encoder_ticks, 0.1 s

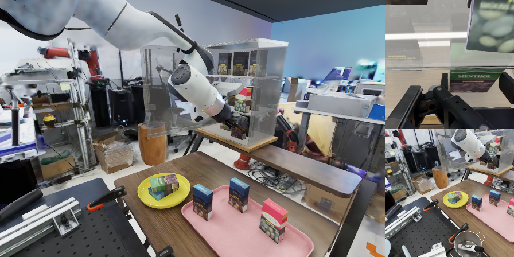R joints 39 51 -33 -87 133 177 76, 798 77 196, 79 -1 -62, 0 -100 1, 67. Camera 230 -364 427, 58 75 -32, 79 -61 0
2493,2630,1669,1061,3564,4056,2915,67

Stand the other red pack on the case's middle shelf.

2580,2551,1602,939,3634,4033,2850,67
